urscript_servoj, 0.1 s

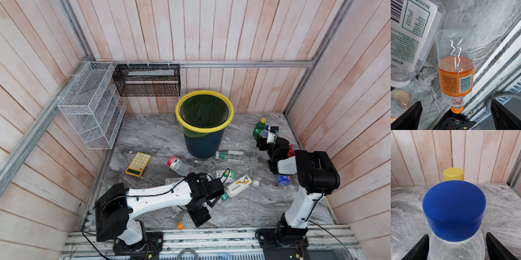R joints -5 109 39 55 -4 -1, 476 -334 101, 97 -1 -26, -2 -100 -1, 67. L joints -68 88 64 -67 1 -9, 88 67 95, -2 2 -100, -86 -51 1, 82. Camera -121 69 891, 63 -2 -77, -3 -100 0
servoj([-0.0820, 1.8954, 0.6760, 0.9553, -0.0707, -0.0132]) # right
rq_move(68) # right
servoj([-1.1952, 1.5412, 1.1145, -1.1731, 0.0191, -0.1531]) # left
rq_move(24) # left

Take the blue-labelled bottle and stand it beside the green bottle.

servoj([-0.0820, 1.8954, 0.6760, 0.9563, -0.0707, -0.0132]) # right
rq_move(2) # right
servoj([-1.1996, 1.5265, 0.9990, -1.0275, 0.0261, -0.1577]) # left
